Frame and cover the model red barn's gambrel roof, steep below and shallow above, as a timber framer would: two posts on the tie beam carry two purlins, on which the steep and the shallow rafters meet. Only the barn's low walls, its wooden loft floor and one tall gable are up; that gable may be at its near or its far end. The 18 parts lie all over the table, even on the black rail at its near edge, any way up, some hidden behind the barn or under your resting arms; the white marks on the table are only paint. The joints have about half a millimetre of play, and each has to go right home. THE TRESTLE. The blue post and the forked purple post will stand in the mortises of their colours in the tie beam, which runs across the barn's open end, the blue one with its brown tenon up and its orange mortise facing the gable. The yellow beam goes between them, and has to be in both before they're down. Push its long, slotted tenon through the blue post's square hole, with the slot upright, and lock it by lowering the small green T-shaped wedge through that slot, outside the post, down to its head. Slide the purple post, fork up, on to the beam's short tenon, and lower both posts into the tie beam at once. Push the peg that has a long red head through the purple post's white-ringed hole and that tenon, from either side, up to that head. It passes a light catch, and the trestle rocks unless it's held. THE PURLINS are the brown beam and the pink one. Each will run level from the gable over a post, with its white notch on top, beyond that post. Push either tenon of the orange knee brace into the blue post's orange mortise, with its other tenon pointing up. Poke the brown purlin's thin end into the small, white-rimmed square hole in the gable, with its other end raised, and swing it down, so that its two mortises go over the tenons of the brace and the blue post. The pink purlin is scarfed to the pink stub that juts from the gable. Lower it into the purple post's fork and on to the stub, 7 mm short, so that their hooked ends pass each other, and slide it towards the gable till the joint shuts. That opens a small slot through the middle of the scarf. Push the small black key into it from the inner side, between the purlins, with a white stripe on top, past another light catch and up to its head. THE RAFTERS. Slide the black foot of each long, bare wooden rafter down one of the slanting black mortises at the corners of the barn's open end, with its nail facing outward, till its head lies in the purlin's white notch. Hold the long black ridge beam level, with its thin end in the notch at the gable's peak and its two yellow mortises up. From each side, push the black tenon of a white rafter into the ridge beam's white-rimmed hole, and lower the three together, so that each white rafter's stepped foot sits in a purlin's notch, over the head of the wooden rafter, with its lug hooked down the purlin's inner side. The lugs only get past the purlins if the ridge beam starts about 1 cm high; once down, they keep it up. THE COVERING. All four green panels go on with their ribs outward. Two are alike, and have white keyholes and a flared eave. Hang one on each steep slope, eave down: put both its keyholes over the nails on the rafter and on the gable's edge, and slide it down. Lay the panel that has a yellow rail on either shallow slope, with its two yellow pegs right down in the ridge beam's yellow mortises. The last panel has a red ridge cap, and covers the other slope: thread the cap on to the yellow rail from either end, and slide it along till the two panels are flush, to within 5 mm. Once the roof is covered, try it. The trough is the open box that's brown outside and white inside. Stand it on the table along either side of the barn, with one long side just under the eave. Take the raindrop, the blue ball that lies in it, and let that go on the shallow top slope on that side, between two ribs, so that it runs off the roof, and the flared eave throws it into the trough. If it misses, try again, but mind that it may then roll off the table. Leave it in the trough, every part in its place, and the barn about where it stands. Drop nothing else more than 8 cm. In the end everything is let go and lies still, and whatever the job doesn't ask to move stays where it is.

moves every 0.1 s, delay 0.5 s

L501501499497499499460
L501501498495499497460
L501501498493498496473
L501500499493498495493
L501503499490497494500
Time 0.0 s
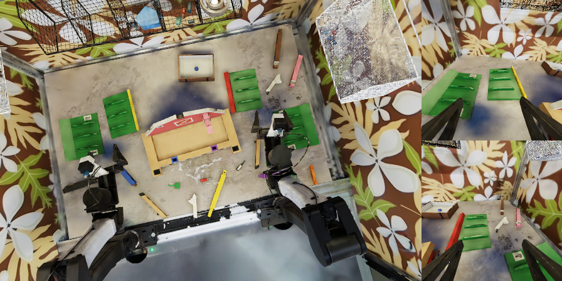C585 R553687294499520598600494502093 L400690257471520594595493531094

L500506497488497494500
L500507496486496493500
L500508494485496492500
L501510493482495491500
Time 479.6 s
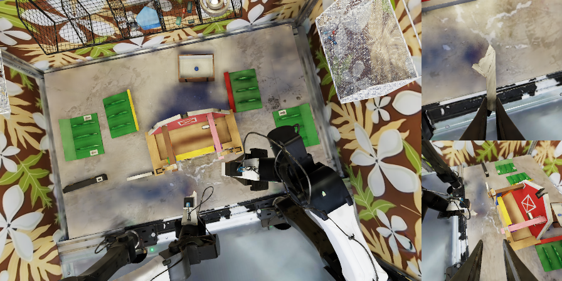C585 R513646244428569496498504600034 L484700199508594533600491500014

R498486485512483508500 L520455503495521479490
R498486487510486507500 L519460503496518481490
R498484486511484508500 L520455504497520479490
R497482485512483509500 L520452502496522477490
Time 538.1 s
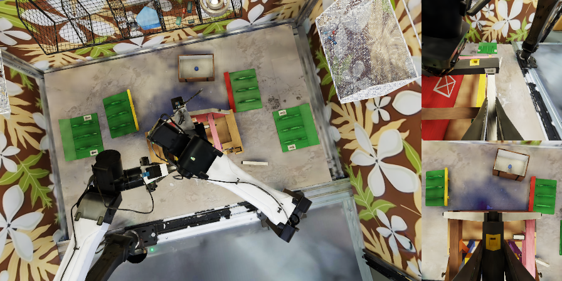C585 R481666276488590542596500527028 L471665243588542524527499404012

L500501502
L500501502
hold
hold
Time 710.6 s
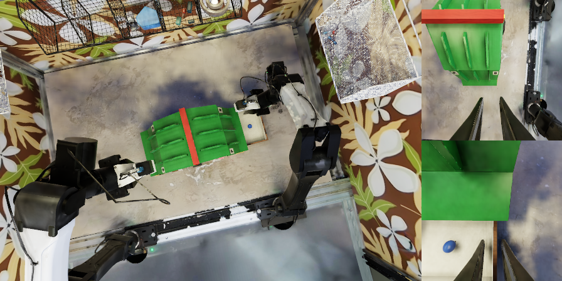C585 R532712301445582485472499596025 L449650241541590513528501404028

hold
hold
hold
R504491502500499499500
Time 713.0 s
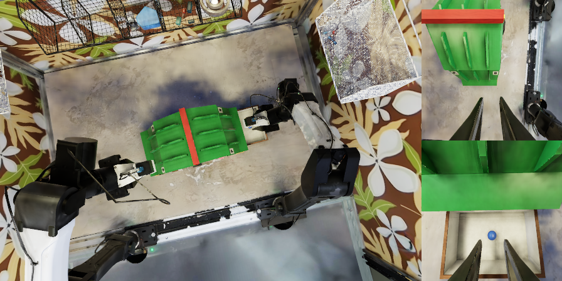C585 R540709286447583486475500597034 L449650241541590513528501404028

R499516495498499497500
R500515495498499497500
R500515494498499497500
R500515493497499497500
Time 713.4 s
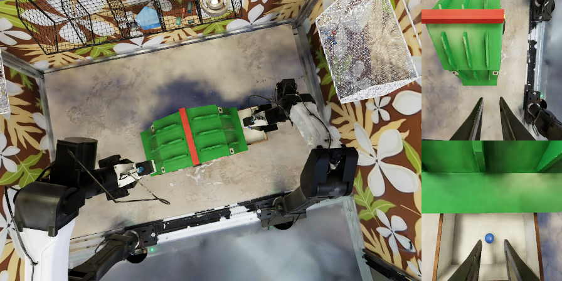C585 R539710286447584488474498597034 L449650241541590513528501404028

R501514493497498497500
R501512495497498497500
R502510496498499497500
R502507497
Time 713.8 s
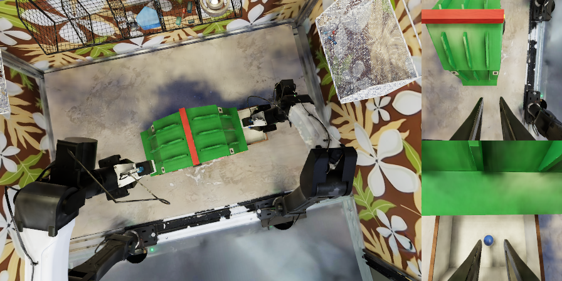C585 R538711286447584489474497597034 L449650241541590513528501404028

R501503498
hold
hold
R500499500
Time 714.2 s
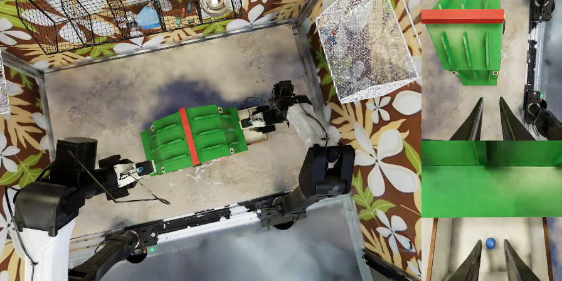C585 R538713285448584487473499596034 L449650241541590513528501404028

R500498500
R500498500500500500477
R500498500500500500477
R500498501500500500488
R500498501501500500495
R500498501501500500495
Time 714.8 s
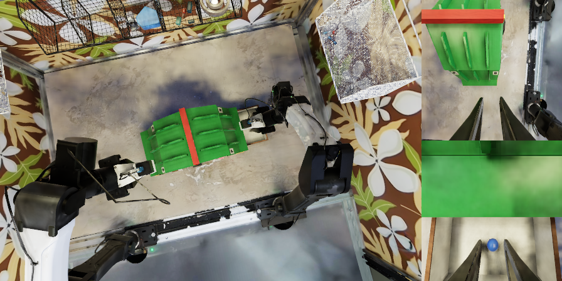C585 R538714285449585486473500596034 L449650241541590513528501404028

R500498501500500500495
R500498501501500500505
hold
hold
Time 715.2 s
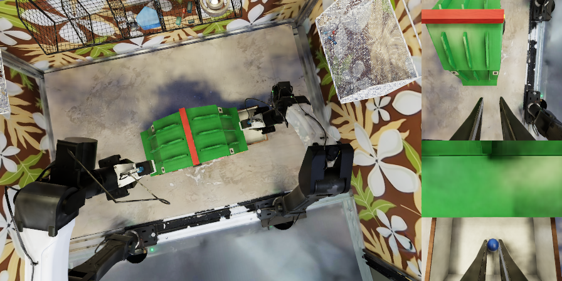C585 R538714284449585486473500596017 L449650241541590513528501404028

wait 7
R500490500
R499482500
R497471498
R495464497
R490456495499500501500
R487451493
R482447488497500502500
R479444484496501502500
R475443481496501501500
R472443479496502501500
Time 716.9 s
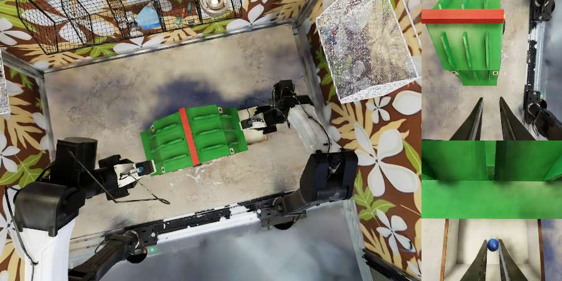C585 R538707284450586487473498596017 L449650241541590513528501404028

R470445478496502501500
R471447477495503500500
R472451477495503501500
R473454478495504502500
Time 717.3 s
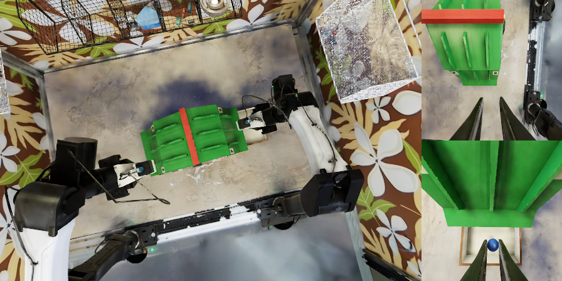C585 R532692282450586488471496596017 L449650241541590513528501404028

R474460479494504504500
R473464481494504505500
R470473485495503506500
R468479488496502506500
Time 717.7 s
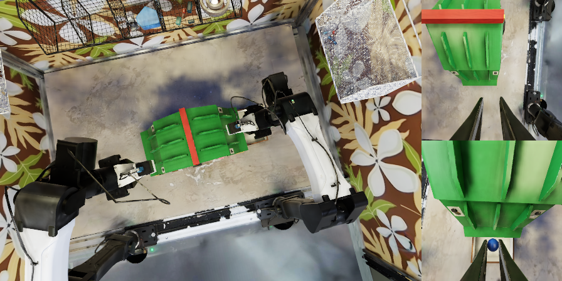C585 R522675277450586488470496595017 L449650241541590513528501404028

R475485493497502505500
R477489497498502505500
R479493500499503505500
R478495502499502504500
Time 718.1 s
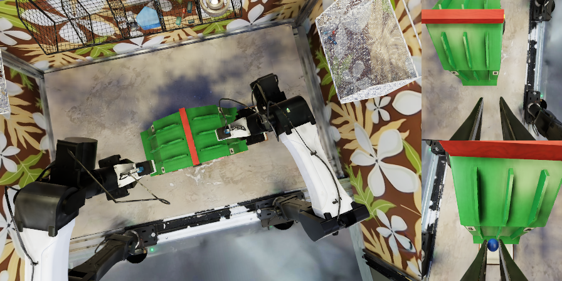C585 R514665271449585486471498596017 L449650241541590513528501404028

R482495503500501504500
R485497504500501503500
R487499506500501503500
R486501506
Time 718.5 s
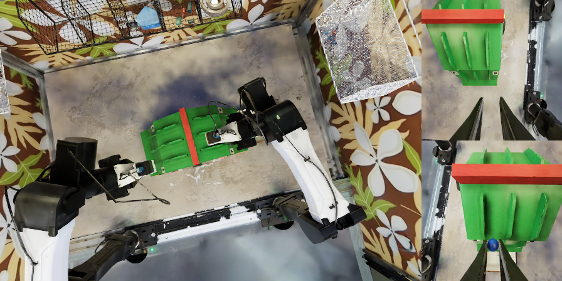C585 R508662267449584484471501596017 L449650241541590513528501404028

R487502506
R488505505501501501500
R490508504500501499500
R491509504
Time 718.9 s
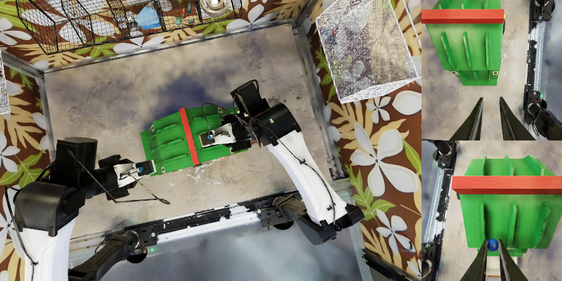C585 R504662266448584484472501596017 L449650241541590513528501404028

R494509504
R496508505
R496508505
R496507504
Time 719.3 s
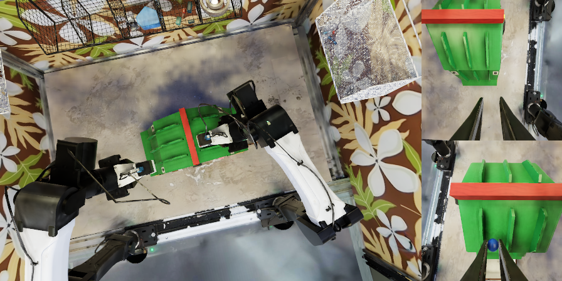C585 R502662266447584485472500596017 L449650241541590513528501404028

R496507504
R497507504
R498505502
R498502501
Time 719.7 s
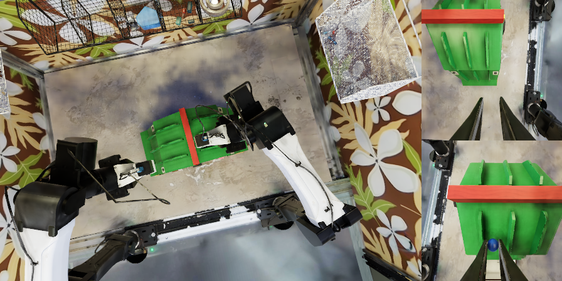C585 R501662265448584486473499596017 L449650241541590513528501404028

hold
hold
hold
hold
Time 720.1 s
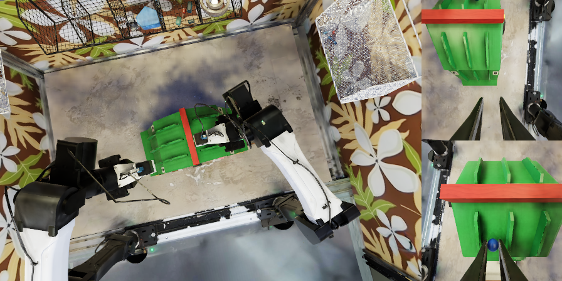C585 R500664266448584485473500596017 L449650241541590513528501404028

hold
hold
hold
R500499499500500500514
R500499499500500500509
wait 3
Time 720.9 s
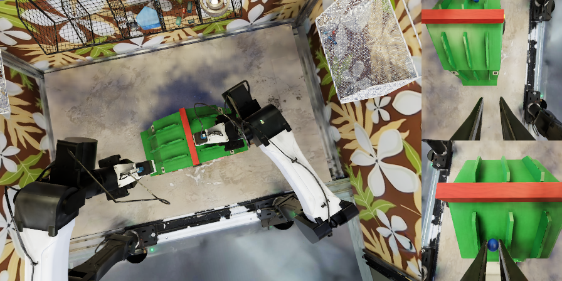C585 R500665267448584485473500596017 L449650241541590513528501404028

hold
hold
hold
hold
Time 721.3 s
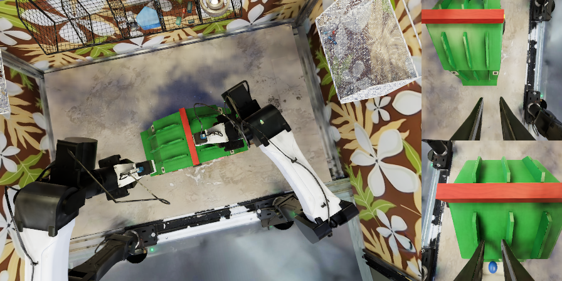C585 R500665266448584485473500596026 L449650241541590513528501404028

hold
hold
R504491501
R509482503
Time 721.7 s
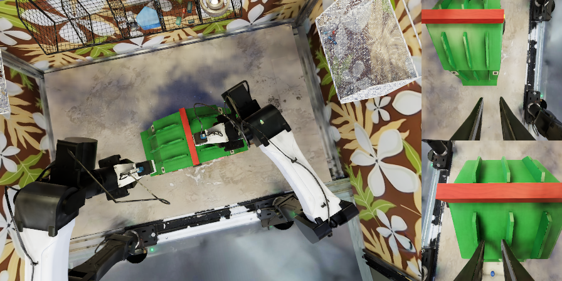C585 R500665266448584485473500596026 L449650241541590513528501404028

R516468501
R522460498
R530462483
R534466468
R533475457497498499500
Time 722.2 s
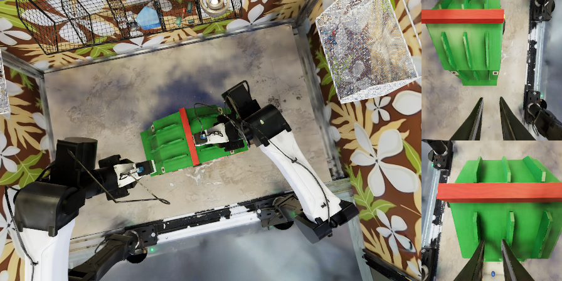C585 R500664266449584485473501596026 L449650241541590513528501404028

R530477455
R525483459
R519492470
R514498478
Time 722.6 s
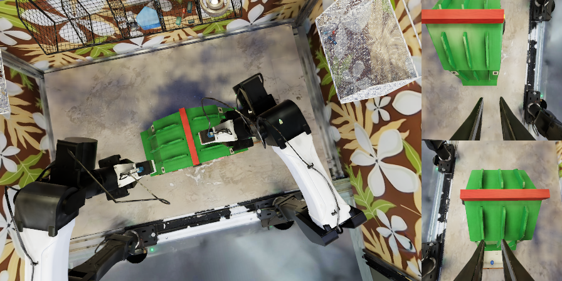C585 R506652266448584487474499597026 L449650241541590513528501404028

R512501482
R511500483
R510498484
R509498485
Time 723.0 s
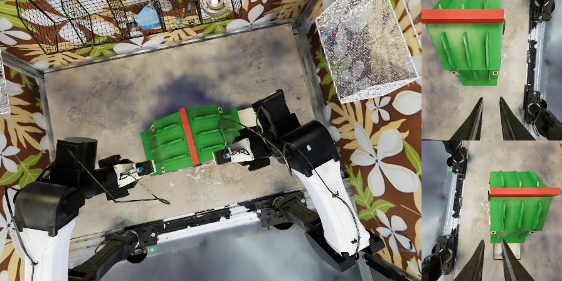C585 R514645254448584486473499596026 L449650241541590513528501404028

R508499486
R508500487
R508500487
R508499488
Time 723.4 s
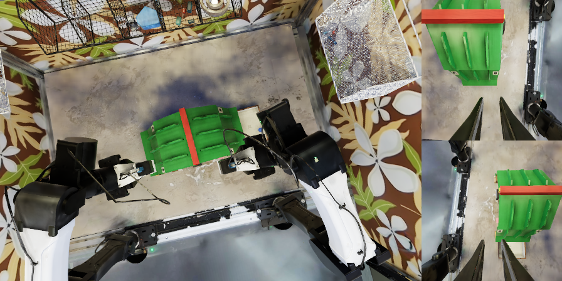C585 R516645249448584485473500596026 L449650241541590513528501404028

R506499491
R505499493
R504500495
R504500495
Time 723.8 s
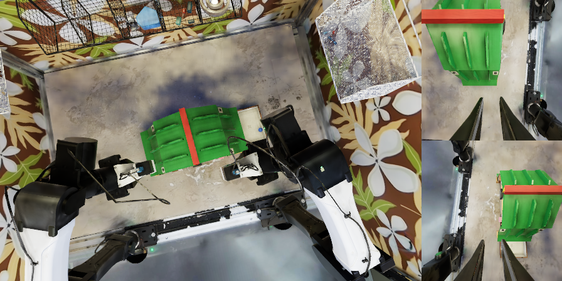C585 R518645246448584486473499596026 L449650241541590513528501404028

R504500495
R504500495
R504500495
R504499496
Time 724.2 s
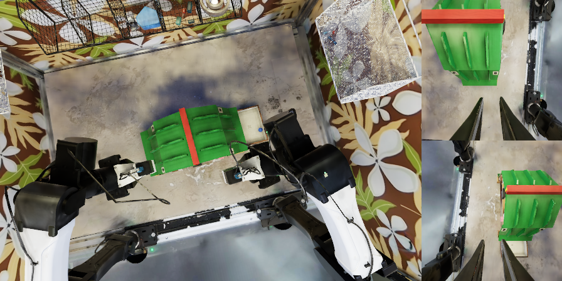C585 R519644245447584487473498596026 L449650241541590513528501404028

R503499496
R502500497
R502501497
R502501498
R502500498
R502500497
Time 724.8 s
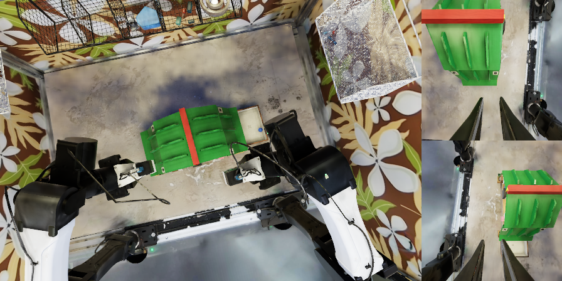C585 R519644244447584487473498596026 L449650241541590513528501404028

R502500498
R502500498
R502500498
R502500498
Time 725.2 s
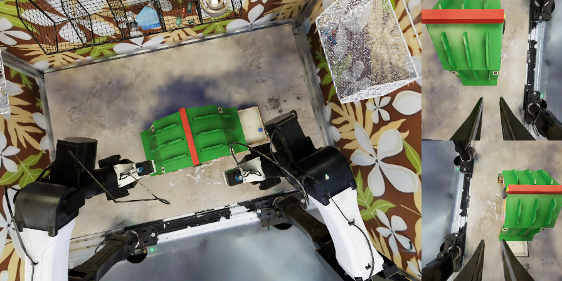C585 R519644244447584487473498596026 L449650241541590513528501404028

R502500498
R502500498
R502500498
R502500498
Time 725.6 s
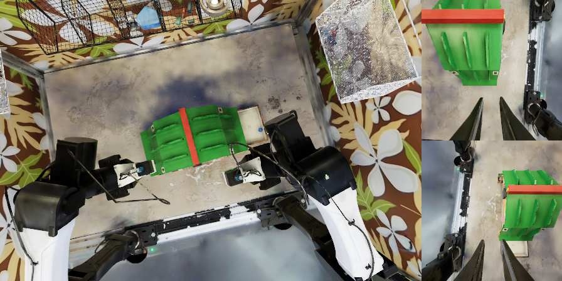C585 R519644244447584487473498596026 L449650241541590513528501404028

R502500497
R502500497
R501500497
R502500497
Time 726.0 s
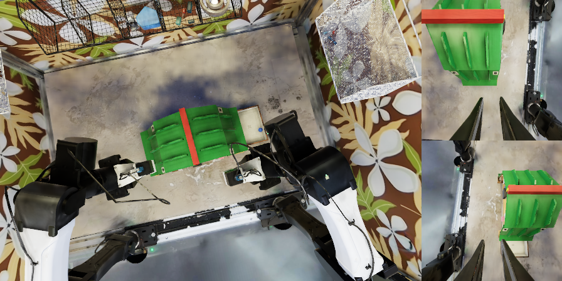C585 R519644244447584487473498596026 L449650241541590513528501404028

R502500497
R501500497
R501500497
R502500497
R502500497
R502500497
R502500497
R502500497
R502500497
done
